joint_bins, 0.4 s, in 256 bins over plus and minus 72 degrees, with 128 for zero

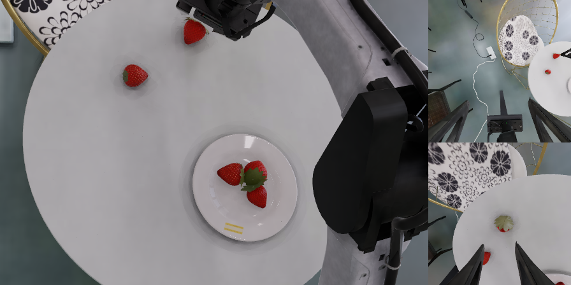R joints 32 128 111 -58 0 36, 420 -42 78, 21 14 -97, -4 -99 -16, 46. L joints 11 76 99 -85 7 12, 269 345 320, 49 -2 -87, -3 -100 0, 92. Camera -14 -7 700, 38 -15 -91, 27 -93 26

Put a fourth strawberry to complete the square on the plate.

128 132 129 128 129 130 131 128 128 128 128 128 128 255
